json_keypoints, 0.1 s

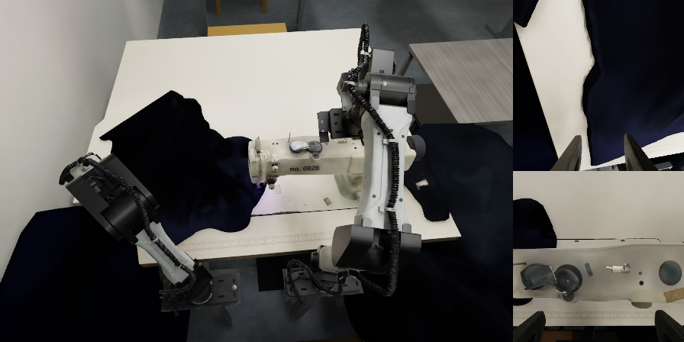R 274 -216 306, 45 0 -89, 0 -100 -1, 94. L 222 336 40, -4 -29 -95, 29 -92 27, 37. Camera -168 22 838, 55 -4 -84, -8 -100 -1
{"right": {"points": [220.2, -215.9, 412.9, 274.6, -158.6, 306.1, 274.1, -272.6, 305.5]}, "left": {"points": [226.8, 370.8, 154.7, 230.1, 309.4, 47.8, 213.5, 361.7, 32.4]}}

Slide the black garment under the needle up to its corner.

{"left": {"points": [224.6, 371.7, 154.9, 224.2, 308.5, 49.0, 208.1, 360.3, 33.2]}}
